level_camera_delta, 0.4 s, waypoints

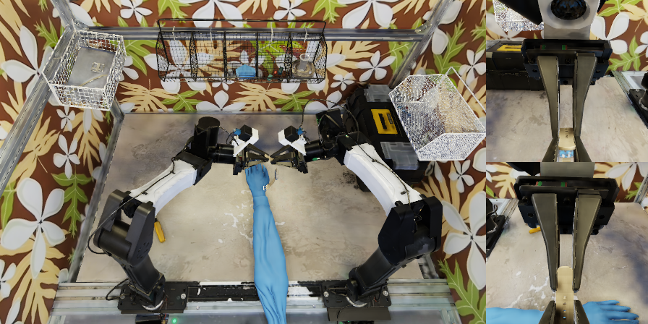R 100 684 451, -92 39 -1, 0 1 100, 13. L 70 674 451, 99 16 0, 1 -3 -100, 13. Camera 943, 1 84 54, 100 -1 0

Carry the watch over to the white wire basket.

R500500500500500501526 L500500500501501500494
